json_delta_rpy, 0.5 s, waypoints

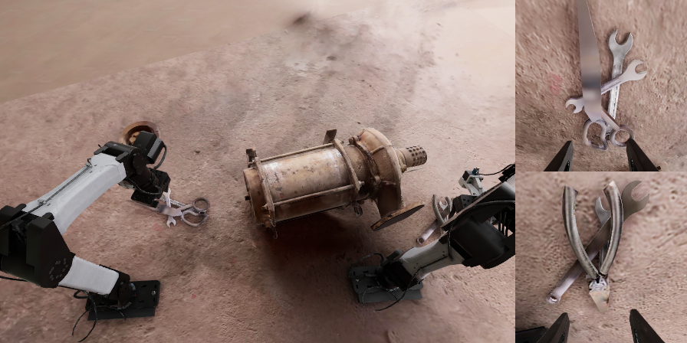R 139 -617 99, 1 -2 -100, -20 -98 2, 56. L 259 276 108, 3 -4 -100, 93 -37 5, 51. Camera -109 -7 864, 50 -2 -86, -6 -100 -1

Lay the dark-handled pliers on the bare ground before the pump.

{"right": {"position": {"x": -3.0, "y": 4.3, "z": -1.5}, "rotation": {"roll": 1.2, "pitch": 0.9, "yaw": -0.3}}, "left": {"position": {"x": -7.3, "y": 0.9, "z": -11.1}, "rotation": {"roll": 2.4, "pitch": 2.7, "yaw": 3.1}, "grip": 0.53}}
